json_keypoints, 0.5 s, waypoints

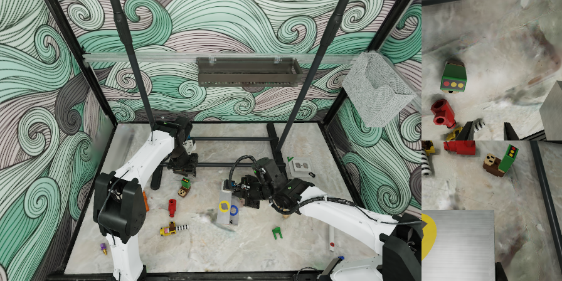R 274 -22 140, 30 61 -74, 95 -14 27, 4. L 348 141 148, -4 -26 -96, -18 -95 26, 26. Camera -52 74 844, 63 -1 -78, -1 -100 1
{"right": {"points": [238.3, -95.1, 228.4, 262.7, -20.4, 136.9, 285.5, -23.7, 143.4]}, "left": {"points": [352.8, 172.5, 263.9, 344.3, 119.0, 154.3, 352.4, 163.1, 142.1]}}

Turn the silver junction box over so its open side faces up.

{"right": {"points": [233.7, -63.1, 253.4, 255.0, -10.3, 147.3, 272.8, -5.5, 155.1]}, "left": {"points": [352.0, 172.2, 266.3, 343.3, 118.9, 156.7, 351.7, 162.7, 144.5]}}
